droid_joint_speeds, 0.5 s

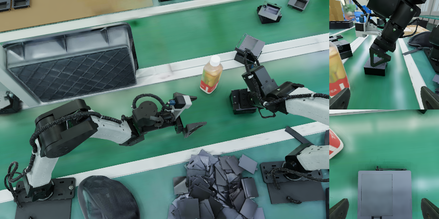R joints 31 74 38 -26 14 24, 269 -308 62, 50 1 -87, 5 -100 1, 94. L joints -66 125 60 62 13 0, 198 -114 127, 20 -98 -4, -98 -20 1, 93. Camera -148 7 884, 43 -1 -90, -7 -100 -2

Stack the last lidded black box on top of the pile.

[0.00, 0.05, -0.09, 0.15, 0.00, 0.00, 0.00, 0.00, 0.00, 0.00, 0.00, 0.00, 0.00, 0.00]
